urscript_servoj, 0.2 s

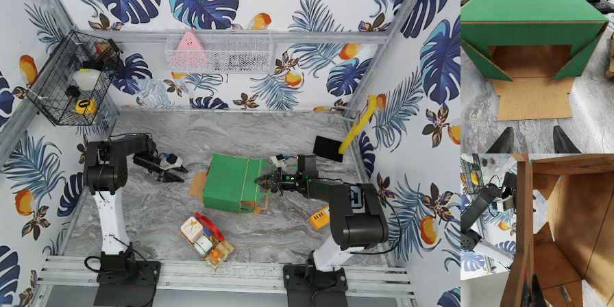R joints 4 95 38 8 -71 42, 297 -122 116, 14 96 -25, -4 -25 -97, 3. L joints 2 131 85 -67 61 116, 350 169 48, -16 -88 -46, -98 18 1, 41. Camera -116 -43 903, 56 3 -83, 3 -100 -1
servoj([0.0710, 1.6581, 0.6557, 0.1378, -1.2413, 0.7279]) # right
rq_move(248) # right
servoj([0.0354, 2.2850, 1.4846, -1.1701, 1.0564, 2.0214]) # left
rq_move(142) # left

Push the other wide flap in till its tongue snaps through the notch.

servoj([0.0689, 1.6596, 0.6501, 0.1325, -1.2314, 0.7307]) # right
rq_move(255) # right
servoj([0.0347, 2.2958, 1.4716, -1.1474, 1.0555, 2.0124]) # left
rq_move(144) # left
